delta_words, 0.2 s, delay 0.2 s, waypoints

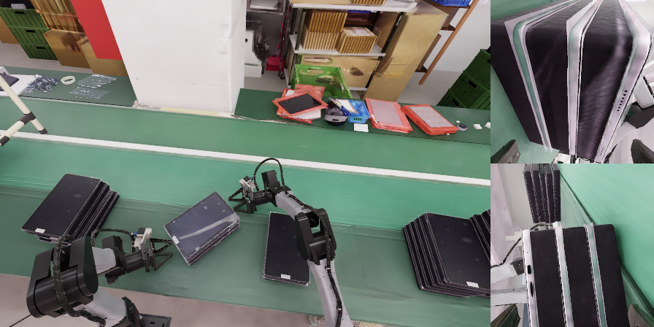R -20 823 493, -96 23 -14, 22 97 8, 90. L -248 827 303, 87 21 45, 18 -98 11, 91. Camera 890, 2 75 66, 100 -3 0

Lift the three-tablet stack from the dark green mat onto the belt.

R left 9 up 13 near 7 tipaway 2 open 1 L right 7 down 4 away 9 tipnear 1 ccw 1 close 1
